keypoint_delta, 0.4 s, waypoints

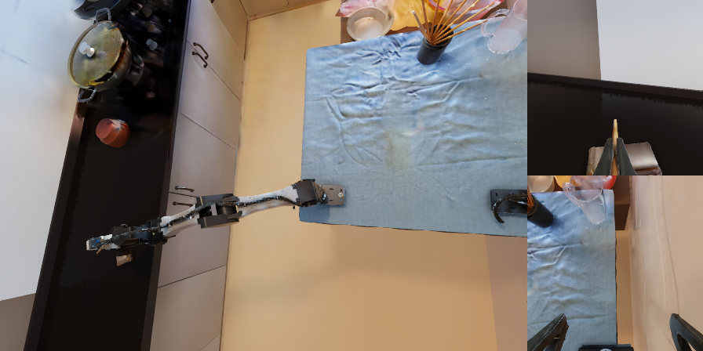R 578 613 327, 4 88 48, 100 1 -9, 93. L -837 682 -78, -97 -5 -25, -25 0 97, 5. Camera 868, -31 93 20, 95 32 0

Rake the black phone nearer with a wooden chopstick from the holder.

L488552497501532495499532505
